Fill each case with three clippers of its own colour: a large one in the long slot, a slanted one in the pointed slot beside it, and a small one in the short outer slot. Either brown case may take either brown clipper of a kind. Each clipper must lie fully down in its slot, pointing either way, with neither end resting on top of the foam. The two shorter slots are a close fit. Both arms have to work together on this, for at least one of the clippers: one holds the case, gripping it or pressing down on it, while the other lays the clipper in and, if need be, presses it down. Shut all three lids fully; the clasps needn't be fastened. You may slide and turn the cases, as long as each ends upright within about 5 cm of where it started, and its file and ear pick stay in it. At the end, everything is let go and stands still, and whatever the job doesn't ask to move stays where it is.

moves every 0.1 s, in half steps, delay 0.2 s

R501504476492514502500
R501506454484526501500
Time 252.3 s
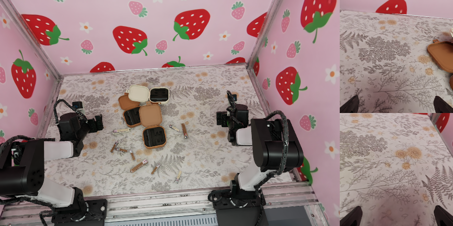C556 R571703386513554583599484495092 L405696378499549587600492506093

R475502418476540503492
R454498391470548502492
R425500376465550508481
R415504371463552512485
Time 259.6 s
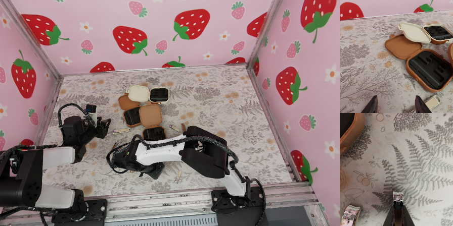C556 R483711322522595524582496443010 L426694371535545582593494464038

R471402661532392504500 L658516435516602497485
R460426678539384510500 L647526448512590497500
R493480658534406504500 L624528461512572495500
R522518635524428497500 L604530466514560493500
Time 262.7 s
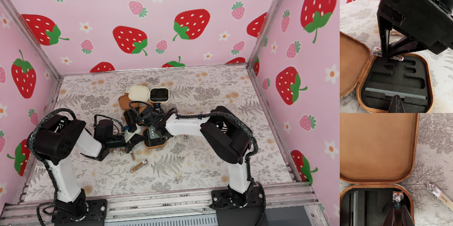C556 R486707366491587549598500518010 L469708355589536529531501405000

L486526491496496504500
L487526489492496506500
L487526489490496505500
L487526489490496505500
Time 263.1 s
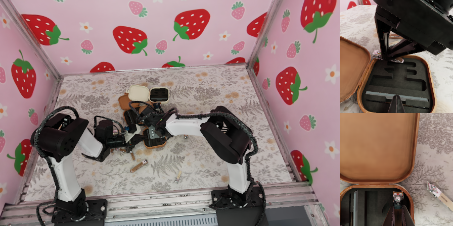C556 R486707366491587549598500518010 L469708356590533530530504405000

L487526489488494505500
L487526489488494505500
L487526489488494505500
L487526489488494505500
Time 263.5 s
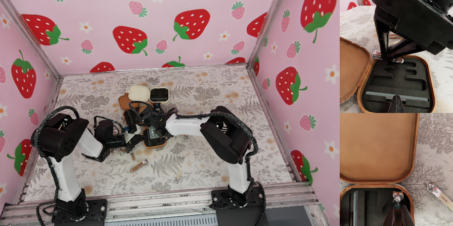C556 R486708366491587549598500518010 L469708355590533530530505405000

L488526491488496505500
L490524491488496505500
L492522494490496505500
L492522494490496503500
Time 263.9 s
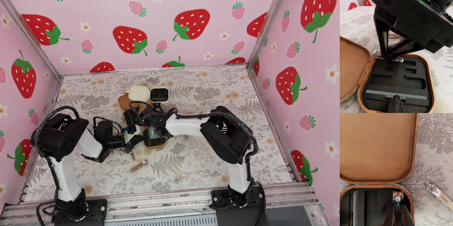C556 R486708366491587549598500518010 L469708355590532530530505405000

L492520492490498503500
L492520492490498503500
L494520492490498505500
L494520492490498505500
L494520492490496505500
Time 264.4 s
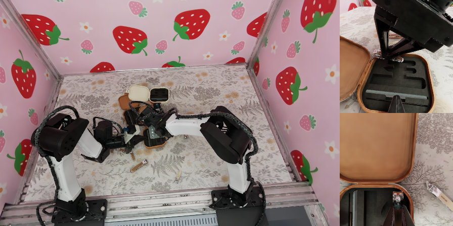C556 R486708365491587549598500518010 L469708355590532530530505405000

L494520492490496505500
L494520492490498505500
L494520494490498505500
L494520492490498505500
R500504500 L494520492490496505500
R500510498 L494520492490498505500
R498514500 L494520492490496505500
R496516502 L494520492490498505500
R494514504 L494520492490496505500
R496516504 L494520492490498505500
R496514500 L494520492490498505500
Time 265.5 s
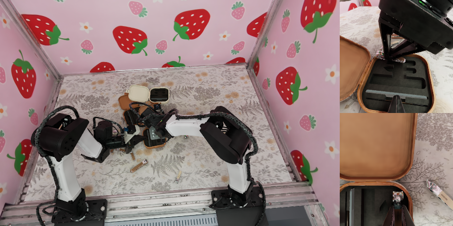C556 R487709365492587548598499518010 L469708355590532530530505405000

R496510500 L494520492490498505500
R498508494 L494520492490496505500
R498506492 L494520492490496505500
R501502488 L494520492490498505500
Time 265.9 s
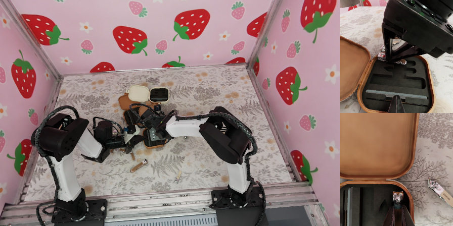C556 R487710364491587548598499519010 L469708355590532530530505405000

R501498488 L494520492490498505500
R501494490502506504500 L494520492490498505500
R501494486502504504500 L494520492490496505500
R501496482 L494520492490496505500
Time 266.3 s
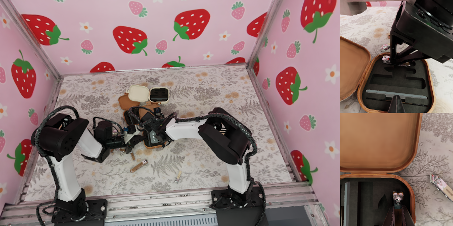C556 R487711362492587548598498520010 L469708355590532530530505405000

R501496478 L494520492490496505500
R501496482 L494520494490498505500
R501496488 L494520494490498505500
R500498492 L494520492490498505500
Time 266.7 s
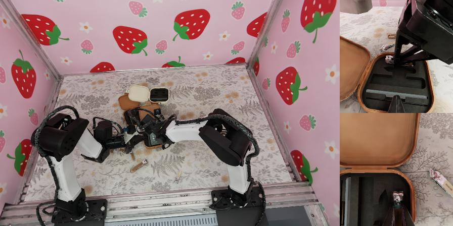C556 R487711360492586550598498519010 L469708355590532530530505405000

R500496492 L494520494490498505500
R500498492 L494520494490498505500
R500498494 L494520492488498505500
R498498496 L494520492490498505500
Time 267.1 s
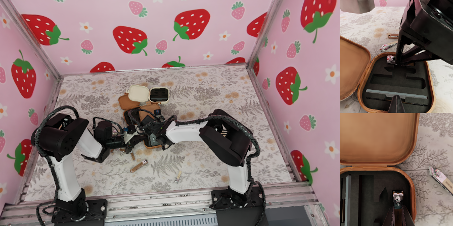C556 R487711360492586550598498518010 L469708355590532530530505405000

R498496496 L494520494490498505500
R498498498 L494520494490498505500
L494520494490496505500
L496520494490498505500
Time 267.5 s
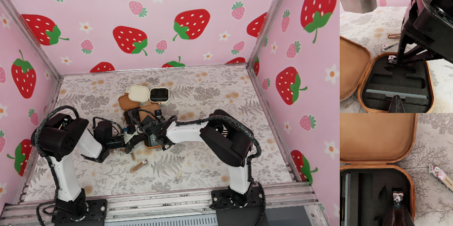C556 R487711359492587549598499518010 L469708355590532530530505405000

L494520494490498505500
L494520494490496505500
R498498500498500500514 L496520494490496505500
R500498500498500500506 L496520494490498505500
R500496502 L494520494490498505500
R500494506 L496520494490496505500
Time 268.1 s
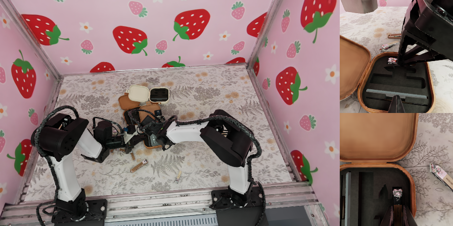C556 R487711359492587548598499518017 L469708355590532530530505405000

R498494508 L496520494490496505500
R498494508 L494520494490496505500
R498494508 L494520494490498505500
R498494508 L496520494490498505500
R498494508 L496516494488496505500
R498496508 L498512494486496505500
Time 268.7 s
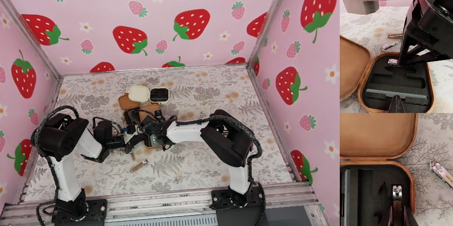C556 R488711358492588547598499518017 L469708355590532530530505405000

R498496506 L500498494484498507500
R498498504 L502486494484498507500
R502496502 L496468500483494509500
R504492500500500498500 L492448506487490509500
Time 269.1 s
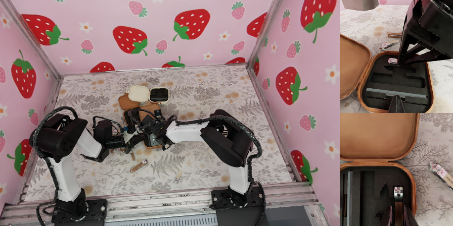C556 R487711358492587548598499518017 L468708355589534530531502405000

R504482498498498496500 L463422522489470513514
R504470496498496494500 L436400540493452518506
R483454487494482496500 L395384546497426524507
R463444478490468495500 L366392539494406530500
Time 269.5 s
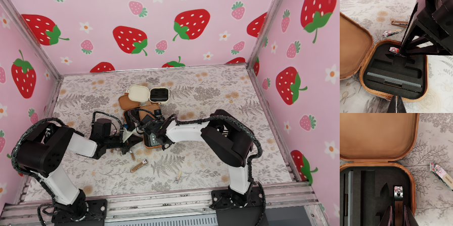C556 R487710358492588547598499518017 L463706353581549533541492409006

R426446462486436493504 L353410516488398529512
R395454442482410491500 L348426498483394525509
R380474429479392487507 L349434486481396519512
R378498425479382481505 L353428484483398515508
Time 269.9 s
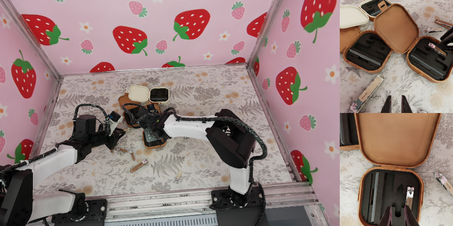C556 R482701359487588545596499528018 L446695356555562556573497432013

R386532428479384475505 L359416486488404507508
R394552426480386469500 L365412484492408504505
R393566436485404473500 L367414483496414498500
R389572448489420479500 L369418481500422496500
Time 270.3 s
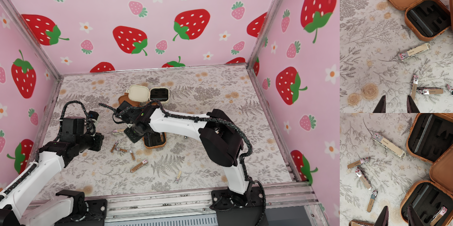C556 R460692353469590531570500571025 L422692349514579560597501477027

R419582451491438483500 L361418484508426496500
R446588457491452483500 L354416488516430497500
R484578463491468485500 L361424484518444499500
R495562474491480489500 L367432479518458499500
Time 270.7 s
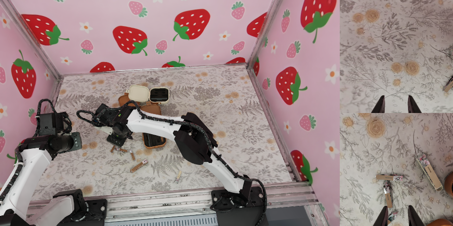C556 R440697348466593517537497593027 L399687341487588546597503522029

R499546478492486494500 L400438490522480503500
R499540480492490494500 L427438508526496505500
R499540482492492494500 L462436532530510510500
R499540482492492494500 L479434549531514514500
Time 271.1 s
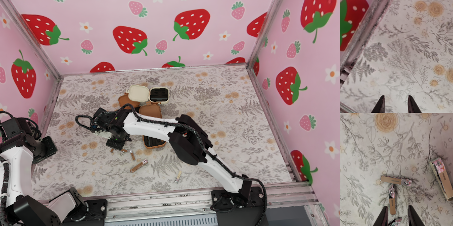C556 R438702346469594512527496596027 L375685328475592531582503557029

R499540482492492494500 L485434553531512516500
R499540482492492494500 L483434555531510516500
R501536482492494496500 L481434553533508516500
R499522486494496498500 L481434555533508516500
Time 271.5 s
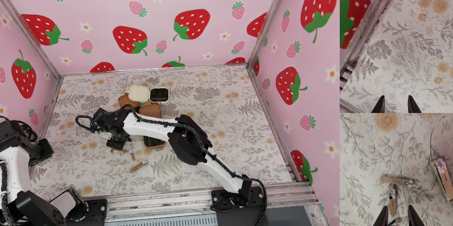C556 R438704345469594511525497597027 L374686327477592531583502556029

R500508492 L481442549531506516500
R500502496 L484454539523504513500
L486472527516502509500
R502504500 L491486518510502507500
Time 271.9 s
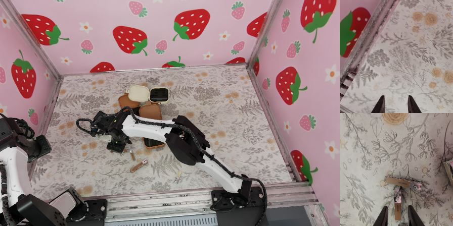C556 R438707344470595508523499597027 L373681330476589538584500554029

L493494510506500504500
L498500504
hold
L502506496
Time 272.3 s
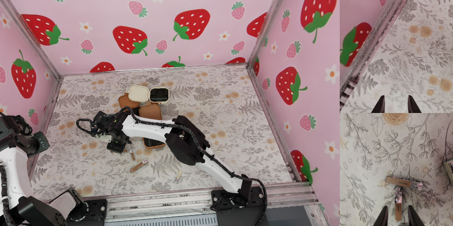C556 R438707343470595508523499597027 L371677334472585545585500553029

L502508494
L502508494
L500508494
L500508494
L500506496
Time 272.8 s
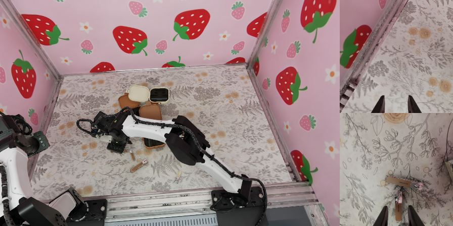C556 R438708343470595508523499597027 L371677334472584546585500553029

L500504496
hold
hold
R500508504
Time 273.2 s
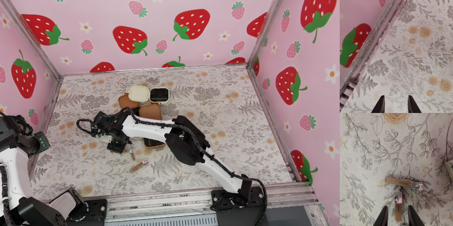C556 R438708343470595508523499597027 L371677334472585545585500553029

R500516508502500502500
R506526506500500500500
R510530507
R506522508
R502516508
R496508508
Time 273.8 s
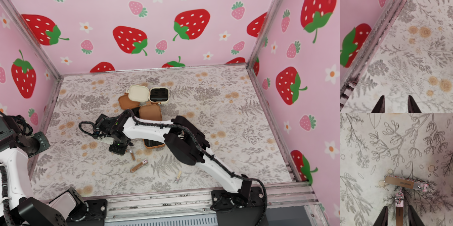C556 R439712343471596507523500597027 L371677334472585545585500553029

R498506508
R498504508
R500504506
R502502506
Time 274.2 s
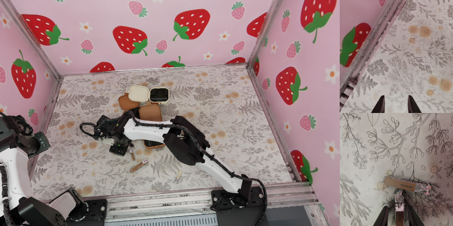C556 R439713343470595508523499597027 L371677334472585545585500553029

R502504506
R502504506
R502504502
R502504502
hold
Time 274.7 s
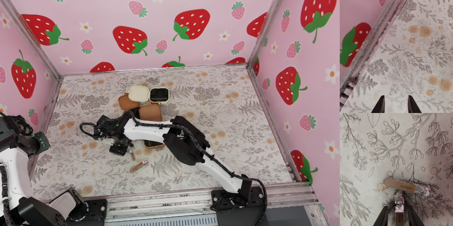C556 R439713343470595508523499597027 L371677334472585545585500553029

hold
hold
hold
hold
hold
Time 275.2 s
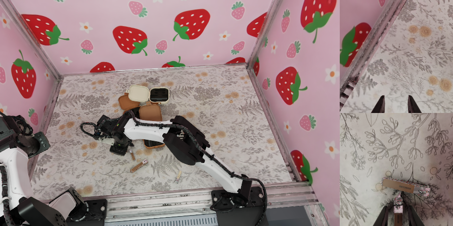C556 R439714343470595508522499597027 L371677334472585545585500553029

R500500500500500498495
R500500500500500498495
R500500500500500498492
R500494500500500500492
R498490502500500500492
R498490502500500500493
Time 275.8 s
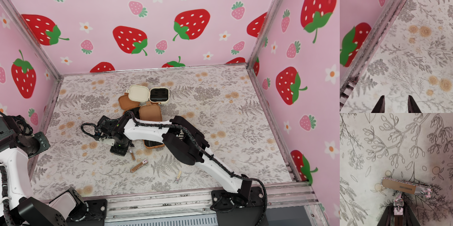C556 R439715343471595507522500597018 L371677334472585545585500553029

R500488500500500500494
R502490498500500498495
R500472502500502502495
R492452508502506506495
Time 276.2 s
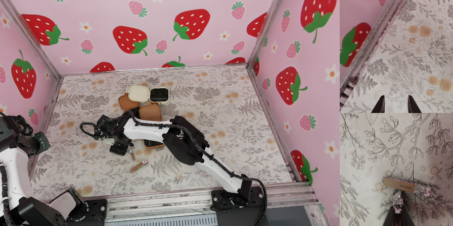C556 R439714343471596507522500597010 L371677334472585545585500553029

R501422510505520512506
R517398511509534519500
R565396516511564523500
R597390523514588529500
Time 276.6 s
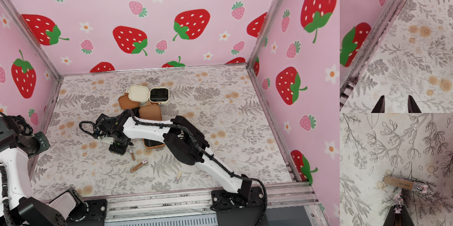C556 R440711343472596507525500597010 L371677334472585545585500553029

R618414543518608529500
R623440565520620529500
R618472583523620525500
R615488589523616521500
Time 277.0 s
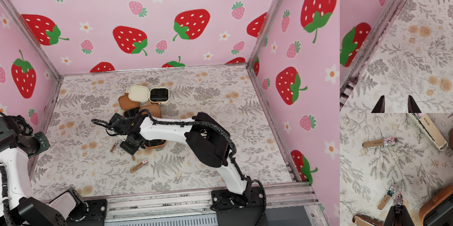C556 R457701343473594521559499581010 L371677334472585545585500553029

R597496596521598517500
R583496599519582515500
R553498587519562515500
R534508572517544511500
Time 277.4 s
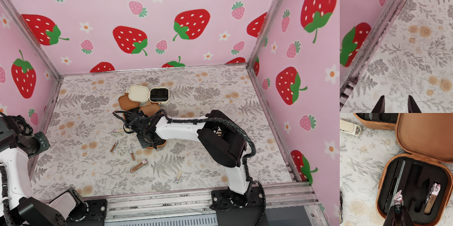C556 R476705354486592537591497542010 L371677334472585545585500553029

R518514543514528507500
R509520521510516503500
R507514510508510500500
R506504508508508500500
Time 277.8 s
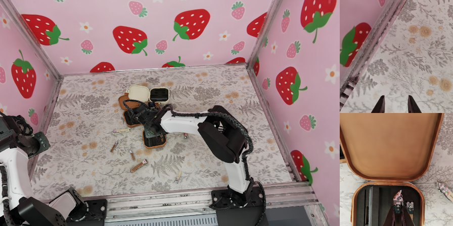C556 R481706365490589544598500521010 L371677334472585545585500553029

R506500508508508500500
R508500508508506500500
R508502506508506500500
R508502506508506500500
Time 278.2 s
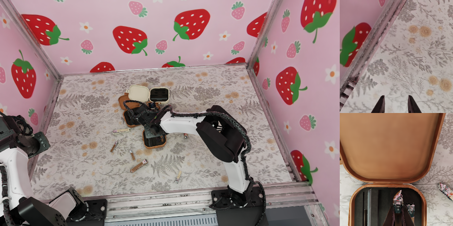C556 R481707365490589545598500520010 L371677334472585545585500553029

R508500506506506500500
R502494506506504500500
R500494504
R500496500
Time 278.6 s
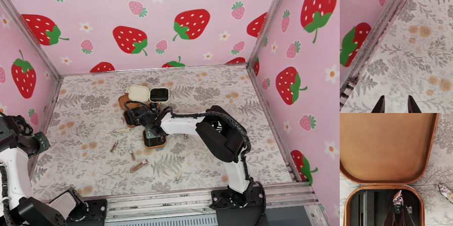C556 R482708365492588547598499518010 L371677334472585545585500553029

hold
R498498496
R498496496
R498496498
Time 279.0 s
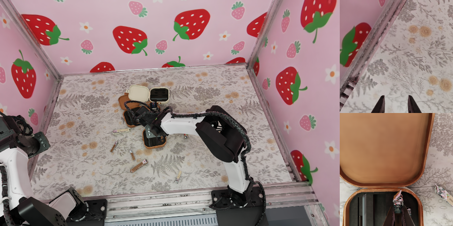C556 R482707366492587548599499517010 L371677334472585545585500553029

R498496498
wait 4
R498502498
R496506498
R496512498
R498516500
R500518500
R500520500
R500518498
R500516496
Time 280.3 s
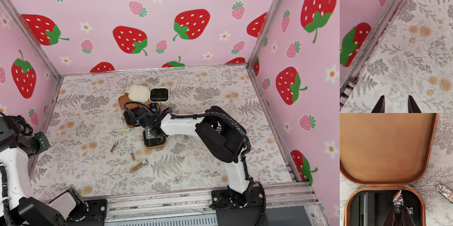C556 R482708365492587548598499518010 L371677334472585545585500553029

R501514490
R501510486
R501508482
R501504484
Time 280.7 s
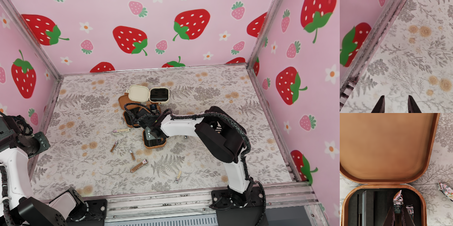C556 R482709364492587548598499518010 L371677334472585545585500553029

R503498488
R503494490
R501490490504504504500
R501492488502504504500
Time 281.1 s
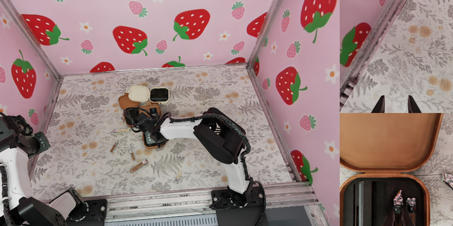C556 R483711361493588547598498519010 L371677334472585545585500553029

R498492492
R500490498
R500490500
R500492500
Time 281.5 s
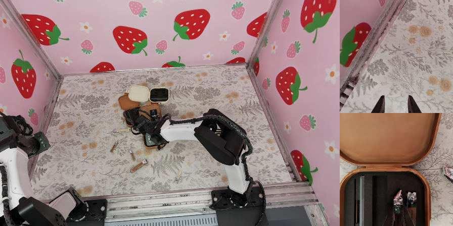C556 R483711359493588547598498518010 L371677334472585545585500553029

R500492500
R500490500
R500492500
R500494502
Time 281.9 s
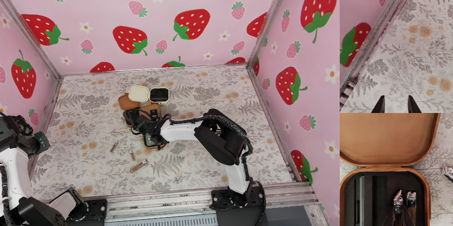C556 R483711359493588547599499517010 L371677334472585545585500553029

hold
hold
hold
R502500500502500500514
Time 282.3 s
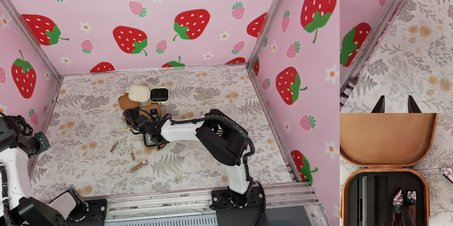C556 R483710359492588548599500517010 L371677334472585545585500553029

R502500500500500500506
hold
hold
R500492500500500500500
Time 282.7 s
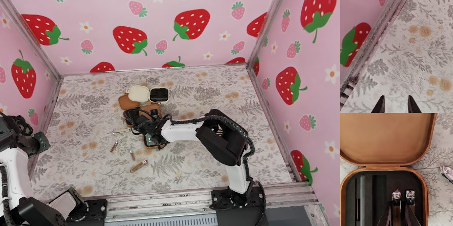C556 R483711359493588548599499517018 L371677334472585545585500553029

R500488498498500498500
R502474496
R502460494496496496500
R516440497492494498500
